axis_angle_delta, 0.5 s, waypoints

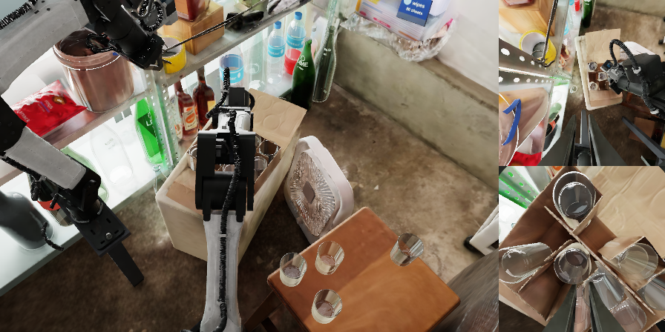R 376 162 70, 15 28 -95, 86 -51 -1, 17. L 284 294 362, 40 7 -91, 18 -98 0, 18. Camera -32 -327 960, 39 40 -83, 72 -69 0

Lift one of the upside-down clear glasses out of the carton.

right position: 0.1 0.1 1.8; rotation: -0.77 0.63 -0.01 0.4; gripper: 0.0
left position: 0.0 0.0 0.0; rotation: 0.39 -0.73 -0.57 0.1; gripper: 1.8
